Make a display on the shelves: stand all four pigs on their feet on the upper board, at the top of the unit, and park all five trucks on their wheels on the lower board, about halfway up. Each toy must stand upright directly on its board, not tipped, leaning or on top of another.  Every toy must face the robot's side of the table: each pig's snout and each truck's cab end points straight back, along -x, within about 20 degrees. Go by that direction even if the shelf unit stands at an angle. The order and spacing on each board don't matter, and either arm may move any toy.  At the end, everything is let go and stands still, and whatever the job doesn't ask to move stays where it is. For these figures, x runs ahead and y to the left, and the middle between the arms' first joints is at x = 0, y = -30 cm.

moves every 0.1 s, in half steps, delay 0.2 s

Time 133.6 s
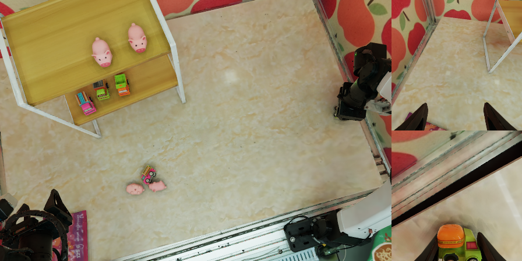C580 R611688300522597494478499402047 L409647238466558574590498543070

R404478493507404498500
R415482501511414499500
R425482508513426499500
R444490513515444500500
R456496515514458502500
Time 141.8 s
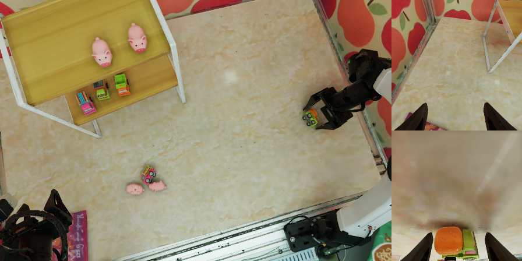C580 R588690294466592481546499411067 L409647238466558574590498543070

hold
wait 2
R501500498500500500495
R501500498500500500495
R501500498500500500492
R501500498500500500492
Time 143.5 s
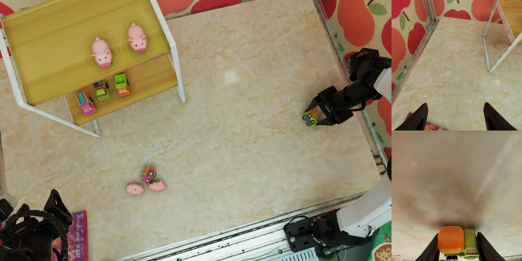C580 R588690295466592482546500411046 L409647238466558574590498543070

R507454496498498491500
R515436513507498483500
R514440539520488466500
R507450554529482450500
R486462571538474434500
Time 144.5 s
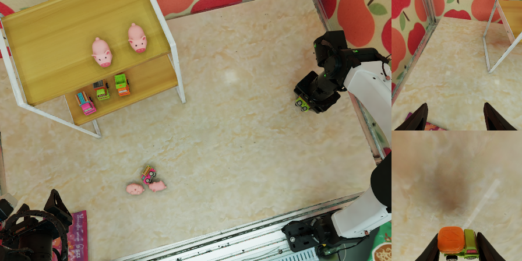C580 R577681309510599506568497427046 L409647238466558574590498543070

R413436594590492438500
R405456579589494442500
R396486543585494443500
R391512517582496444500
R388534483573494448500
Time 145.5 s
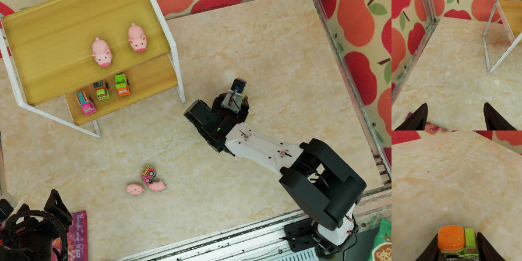C580 R528686311542548577589494456046 L409647238466558574590498543070

R466492515527508501500
R485506510519508499500
R495512505514506496500
R497510503514506496500
R496502505513506498500
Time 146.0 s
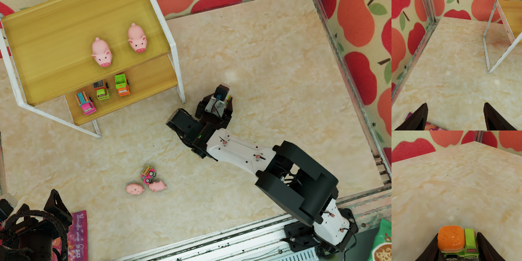C580 R521686312542541581589500454046 L409647238466558574590498543070

R496500505511504499500
R496500505511504499500
R496500505509502498500
R496500505509502498500
R496502505509502498500
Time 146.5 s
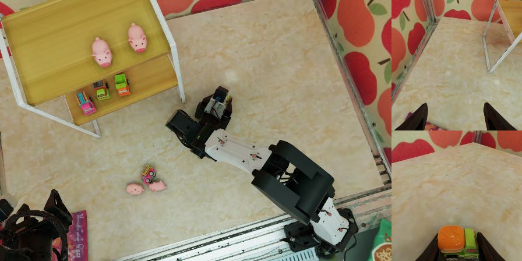C580 R521686312543539582588501453046 L409647238466558574590498543070

R499500504507502496500
R499500502505502497500
hold
hold
hold
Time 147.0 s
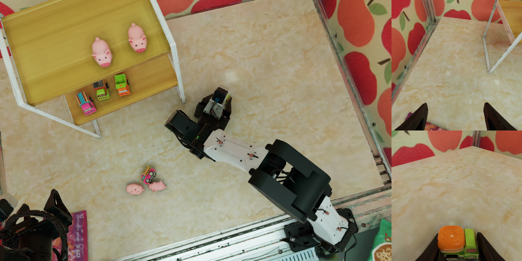C580 R521686313544535583588502453046 L409647238466558574590498543070

hold
R500500500500500500522
R500500500500500500522
R500500500500500500513
hold
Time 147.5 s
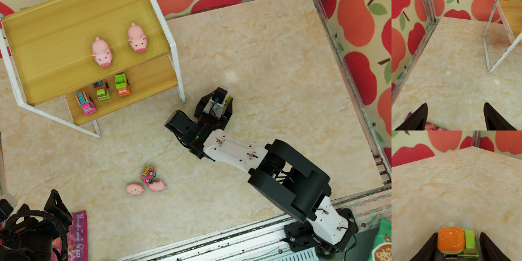C580 R521686313544535583588502452067 L409647238466558574590498543070

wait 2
R501486498499500498500
R503476497495500495500
R498456501494498500500
R492438506493494509500
R490436512483484524500
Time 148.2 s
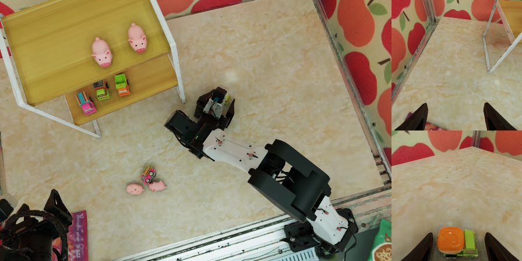C580 R521686313545536582588499453067 L409647238466558574590498543070

R491436518475474537500
R518446511468454547500
R546462507466440553500
R555462489477422550500
R533446478493408552500
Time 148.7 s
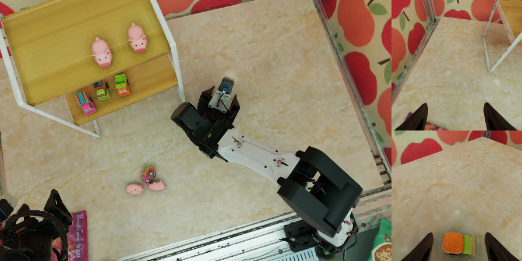C580 R523679313529552580592506462067 L409647238466558574590498543070

R497432466515394548500
R474422461534386543500
R452430478547384532495
R440438493558382523495
R436448507568384515492
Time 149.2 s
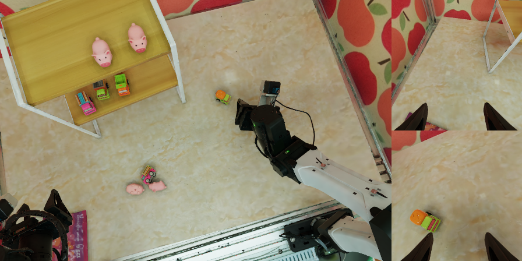C580 R539679305479562575596527504066 L409647238466558574590498543070

R445464505574386509492
R465480490578396504492
R483480479582404503492
R490482478576422505492
R493486481567436505500
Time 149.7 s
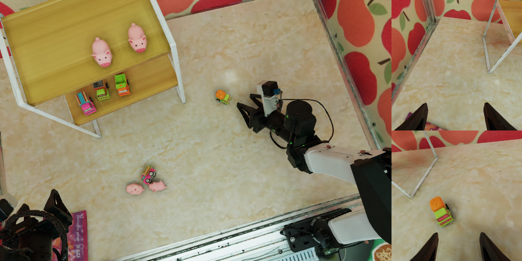C580 R535684308432541561573524564051 L409647238466558574590498543070

R462482495555450505500
R434474512546462505500
R427472516534472505500
R427476508524478505500
R447478504517484505500
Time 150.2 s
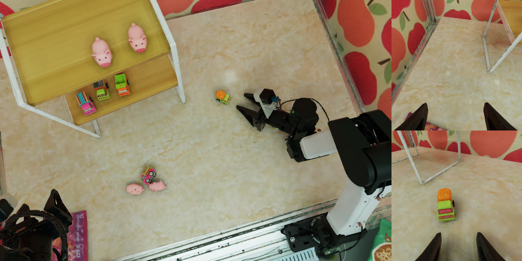C580 R531688310419528551555509583046 L409647238466558574590498543070

R463482506513490504500
R474486503512494503500
R479486500512494503500
R486486498510494503500
R490482497509494505500
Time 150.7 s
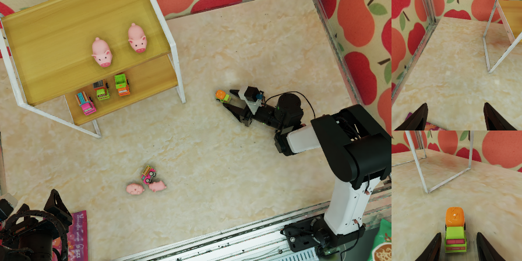C580 R522687312416525547550504587046 L409647238466558574590498543070

R495484496509496505500
R495484495507494504500
R495484495507494504500
R495482495507494504500
R495484495507494504500
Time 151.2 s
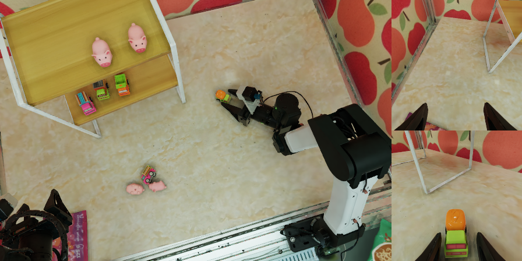C580 R521688313416525547550504587046 L409647238466558574590498543070

R496486493507494504500
R498490493503496503500
R499496496
R499500496
hold
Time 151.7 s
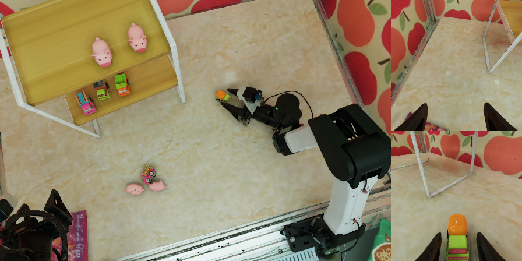C580 R520685313414521546548501588046 L409647238466558574590498543070

hold
hold
hold
hold
hold
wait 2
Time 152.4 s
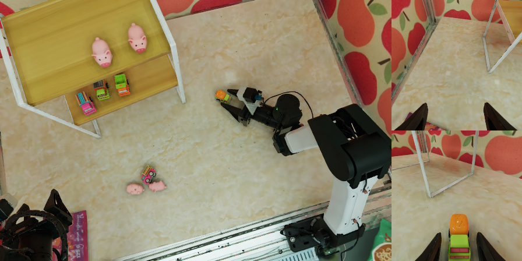C580 R520685312414522546547502588046 L409647238466558574590498543070

R500500500501500498495
R502500501501500498495
R502500501501500498492
R501498502501500498492
R501498502502500501492
R501496502502500501492
R499494502502500501492
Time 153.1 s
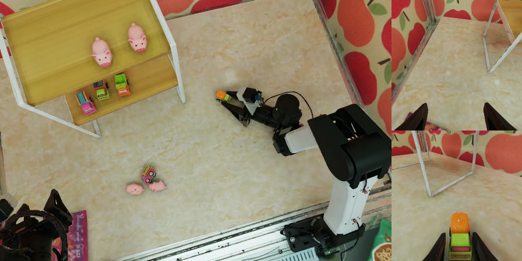C580 R520686312414522546547503588034 L409647238466558574590498543070

R501496502502500501492
R499494502502500501492
R499496502502500501492
R499496502502500501495
R501496502502500501495
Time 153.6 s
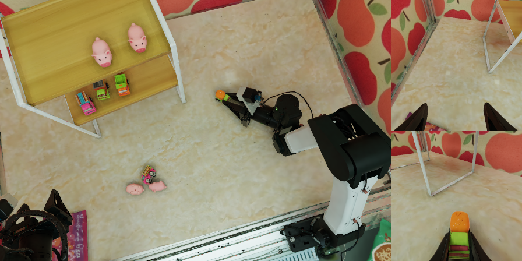C580 R520686312414523546547503588025 L409647238466558574590498543070

R504492507497506497506
R507488510491512495500
R506474516486526492500
R503466518482540491500
R486454490477554487500
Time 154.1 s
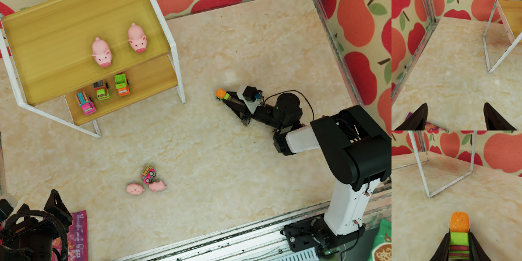C580 R521683313416524549551503586025 L409647238466558574590498543070

R476446466475566487500
R479438442477574487500
R493436438483580487500
R493450459485586487500
R486462477489588488500
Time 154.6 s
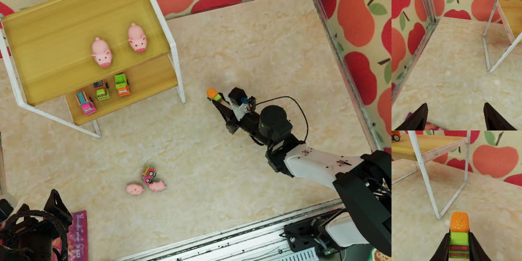C580 R510664303433530568572504569025 L409647238466558574590498543070

R456458485495584490500
R432442483504580493500
R411432462511568499500
R402438443515558500500
R433460458513544499500
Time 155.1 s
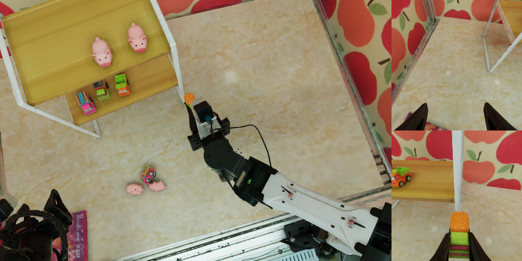C580 R490646293461528588592504540025 L409647238466558574590498543070

R457474484509534498500
R493498531505528495500
R507508569504526495500
R509516569502520494500
R510518561502516494500
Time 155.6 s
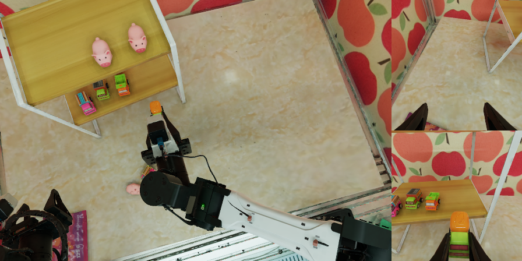C580 R477637288473521594596505527025 L409647238466558574590498543070

R505516535501510496500
R499514518501506496500
R497512512
R497512512
R497512512
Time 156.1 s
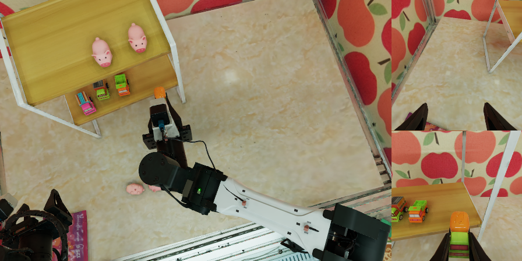C580 R479638294478522595597503522025 L409647238466558574590498543070

R497512512
R499510510
R502504509
R503498505
R501494502
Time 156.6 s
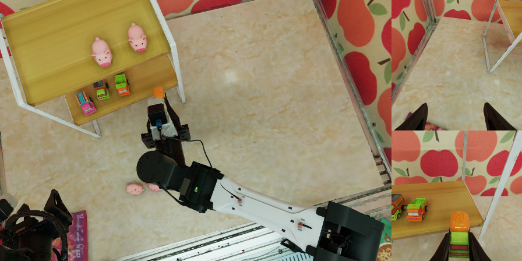C580 R478641295479522595598502521025 L409647238466558574590498543070

R502496501
hold
hold
hold
R490502528499496498500
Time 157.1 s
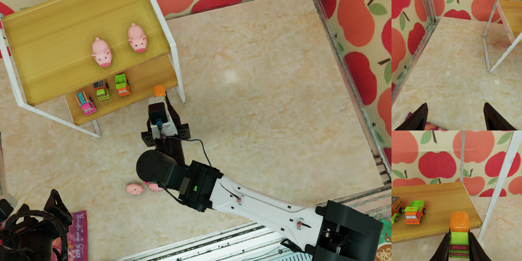C580 R479640295480521596598503520025 L409647238466558574590498543070

R479502559499494498500
R476504585498496499500
R476512591
R478520571499494498500
R477524550499492498500
R479524529499490498500
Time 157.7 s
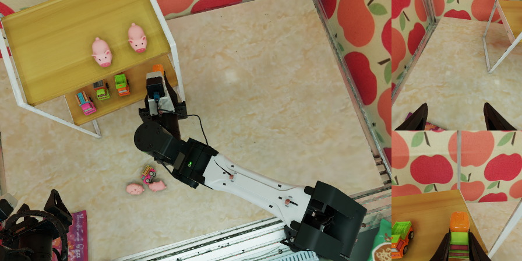C580 R477639310483521596599503517025 L409647238466558574590498543070

R479520521498490499500
R483512516499492502500
R484508512499494502500
R486506506499494502500
R487504501499494502500
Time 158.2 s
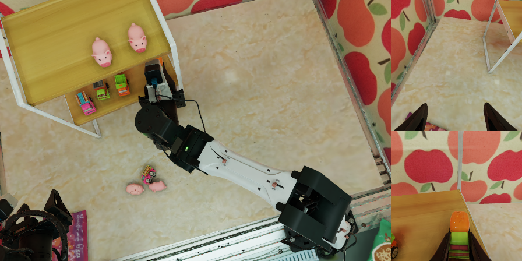C580 R476644317483521596598502518025 L409647238466558574590498543070

R490504499499494502500
R490502499499494502500
R490504499498494499500
R492504500498494499500
R494504500
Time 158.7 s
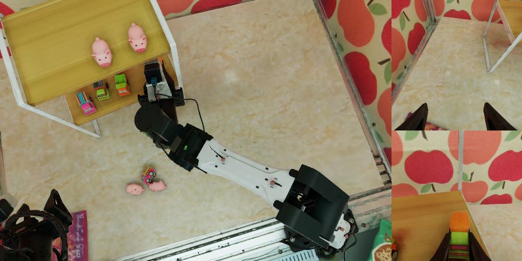C580 R475644317482521596598502518025 L409647238466558574590498543070

R496504501
R498504499
hold
hold
hold
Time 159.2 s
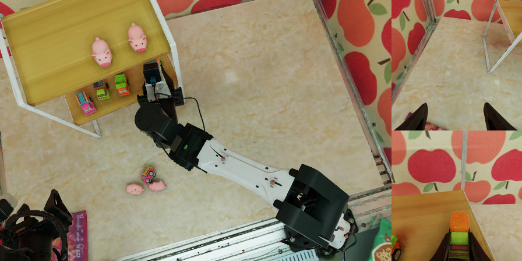C580 R474644317480522595598503520025 L409647238466558574590498543070

hold
R500502500500500500516
R500500500500500500516
R500502500500500500510
hold
hold
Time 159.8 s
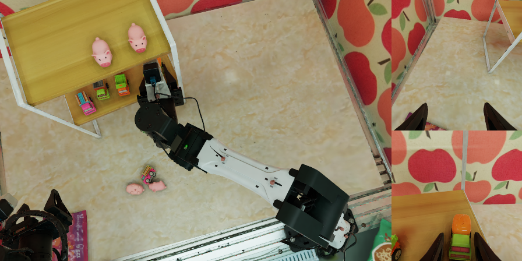C580 R474644317479522595598503520040 L409647238466558574590498543070

hold
R502500484500502500500 L525516499500510500495
R502498470 L549532497498518499495
R507498446499504502509 L585562493498530499492
R515494425499506502509 L606582493496538499494
R522480394499502502505 L619592490496542499500
R527470375498498499500 L621588493500542500500
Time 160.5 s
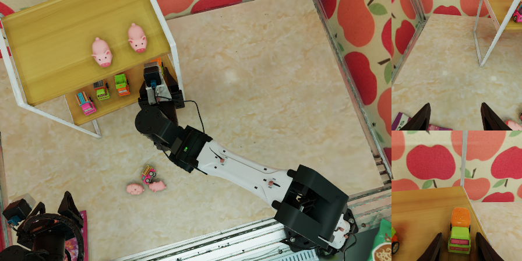C580 R475647315481523596598501519046 L418653237475559577595498532061

R546464397497496497522 L617584490501540498500
R560458428497498497521 L612582488501538498500
R599454487493502496511 L584568489498528499500
R630456531490506493500 L563552491500520500500
R657460555484506489500 L534532497500510500500
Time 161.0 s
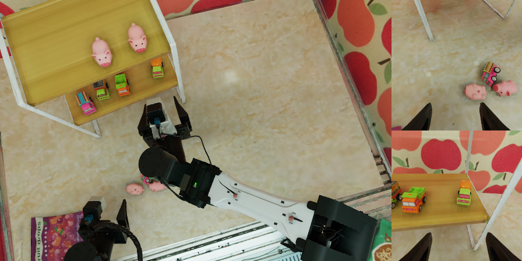C580 R480645295477526594597497525070 L448674233507563577600498492060

R666464560482504489500 L521522500502504499500
R666476539480498488500 L508510502
R660488521479494486500 L502506501
R658502499475492487500 L498502501
R658508487474490488500 L496504501
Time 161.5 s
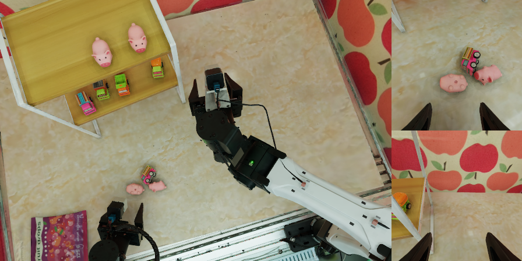C580 R515638309486535593598495517070 L453679232512564576599498486060

R657520466474490490500 L496504499
R655528451473490492500 L496506499
R644538431472490496500 L496506499
R638544417473490501500 L498504499
R627550405474492503500
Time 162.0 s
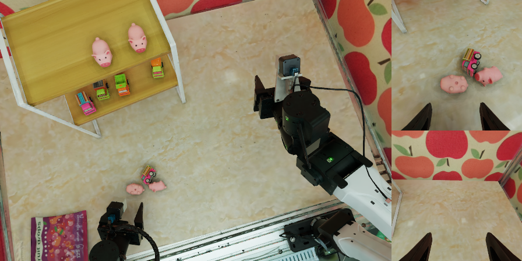C580 R550638308490548587599494515070 L453679232511563577599498487060

R618554399477496506500
R585552408482494505500
R556550420486494506500
R525542441488492505500
R513536456491494504500
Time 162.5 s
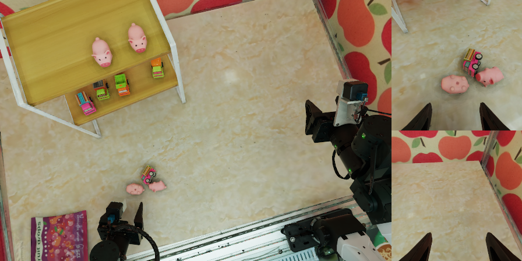C580 R576644293492555583600499510070 L452679232511563577599498488060

R502524470493494502500
R498518479495494503500
R497512482496496501500
R496512484
R498512485
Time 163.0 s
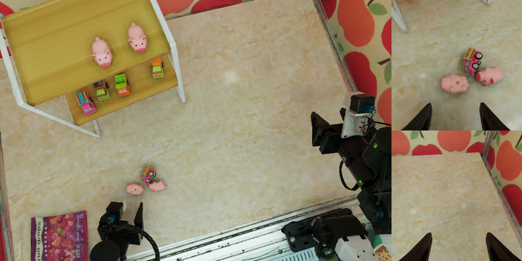C580 R578647289490557582599501511070 L452679232511563577599498488060

R498510487
R497508489
R498506491
R499504496
hold
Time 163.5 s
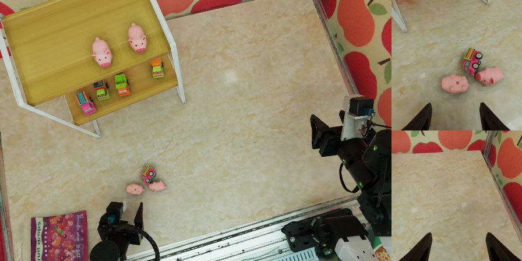C580 R578648288490558581599501512070 L452679232511563577599498488060

hold
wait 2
L503492526509504498500
L508484552520508495500
L508502559515508498500
L509512557511508499500
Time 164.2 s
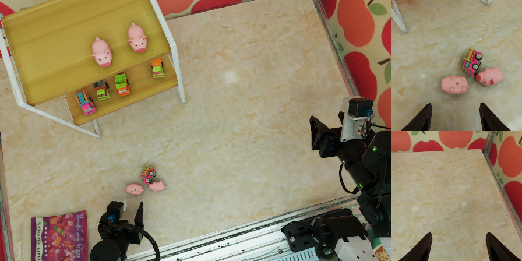C580 R578648287489558581599501512070 L452680233511563577599498488060

L513506549511508499500
L510500545513506498500
L509486542516504496500
L507486535514502496500
L505488526511502497500
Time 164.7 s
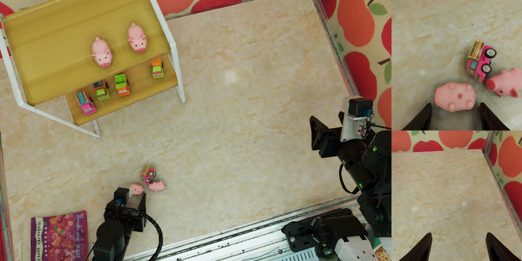C580 R578648287489558581599501512070 L453689239511567573599498486060

L504492522509502498500
L503492518506502500500
L502492513
L502492509
L502492509
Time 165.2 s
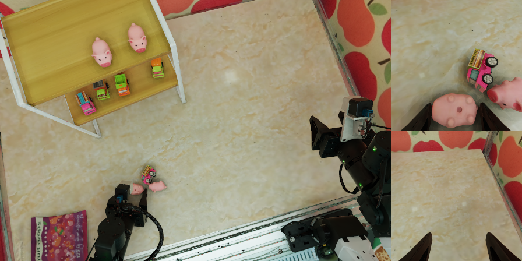C580 R578648287489558581599501512070 L453689241512565575599498486060

L502492509
L502492509
L502492509
L502492509
L500494506
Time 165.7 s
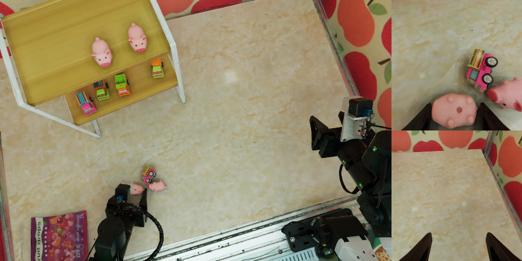C580 R578648287489558581599501512070 L453689242512565575599499485060

L501496504
hold
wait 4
L501502498500500500495
L500502500500500500495
L500502500500500500492
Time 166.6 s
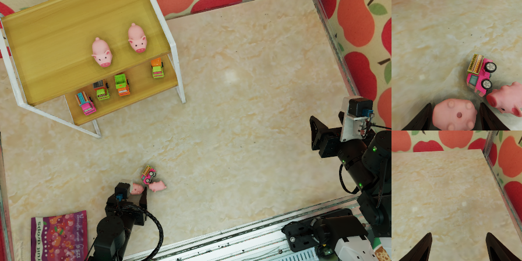C580 R578648287489558581599501512070 L453688243512564576599499485057

L500500500500500500492
L500498500500500500492
L500498500501500498492
L500500500500500500492
L500498500500500500492
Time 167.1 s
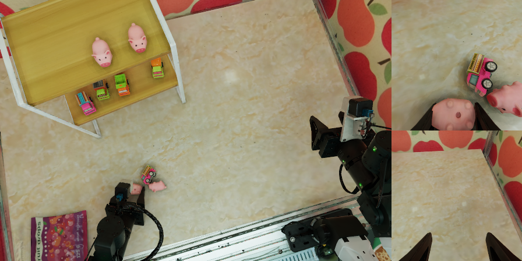C580 R578648287489558581599501512070 L453689243512564576599499485043

L500498500500500500492
L498500499500500500495
L498502493494500500495
L496504486489500501506
L497500482485500500500
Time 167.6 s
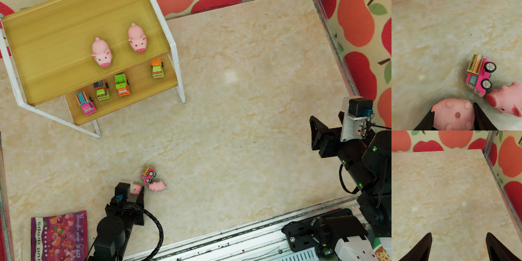C580 R578648287489558581599501512070 L453688243513564576599498485042

L498498479482498499500
L489502480469490493500
L480506482458482488500
L463506490444468478500
L453506491435458471500
